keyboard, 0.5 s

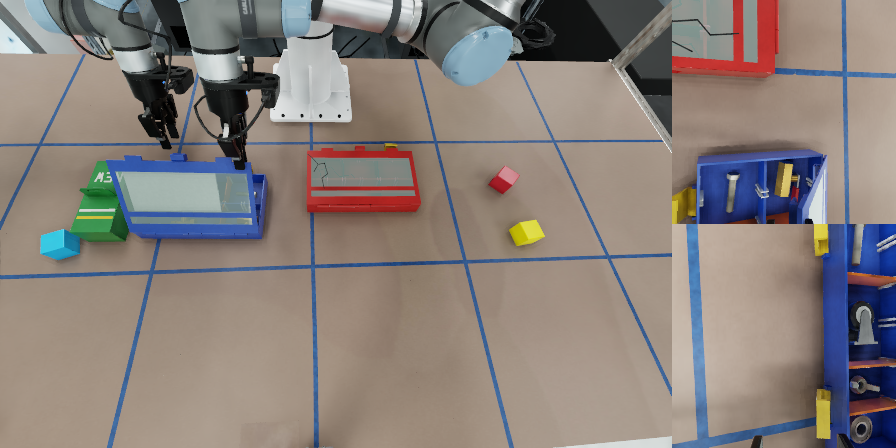R -411 611 518, 0 94 -34, 1 -34 -94, 55. L -185 516 387, -1 94 -35, 1 -34 -94, 24. Camera 704, 4 91 42, 100 -5 0

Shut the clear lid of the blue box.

R> x1 L> f21 w18
